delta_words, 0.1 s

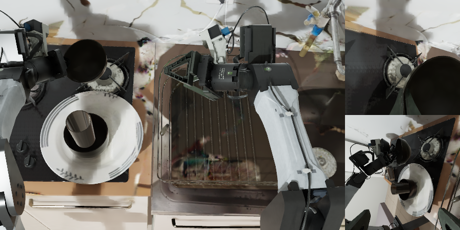R 59 640 437, -84 47 28, 53 82 22, 92. L -229 759 552, 38 62 69, 87 -49 -3, 4. Camera 915, 6 88 47, 100 -7 0

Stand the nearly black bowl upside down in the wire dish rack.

R left 4 up 2 near 1 ccw 1 tipleft 1 L right 79 up 50 near 33 tipaway 9 cw 15 tipright 6 close 4
